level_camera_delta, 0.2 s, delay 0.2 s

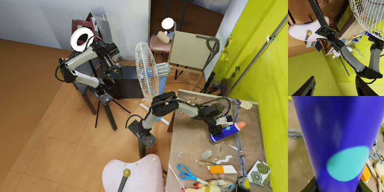R 477 999 355, 68 53 -50, -28 -44 -85, 49. L -170 865 676, 50 60 -63, 86 -44 26, 69. Camera 1127, 0 85 53, 100 0 0

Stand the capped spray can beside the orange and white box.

R558494442501530453457 L500500500500500500501
